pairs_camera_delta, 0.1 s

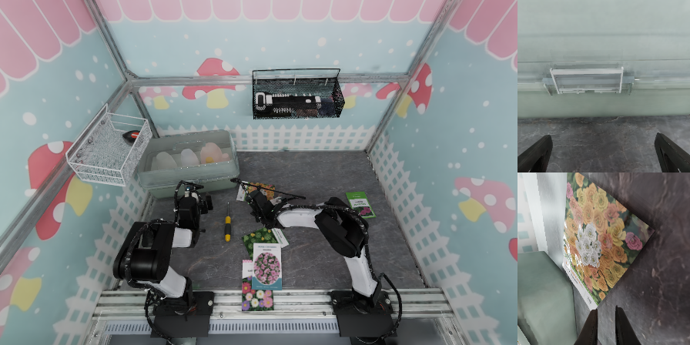R -9 140 970, -23 -11 97, 21 96 16, 16. L -271 102 932, -16 -48 86, 99 -12 12, 96. Camera 881, 1 -63 -78

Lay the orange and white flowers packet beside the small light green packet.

R: position x=+8 y=+6 z=+12 rotation rx=-0.1 ry=+0.1 rz=+0.2 grip=+1 | L: position x=+0 y=+0 z=+0
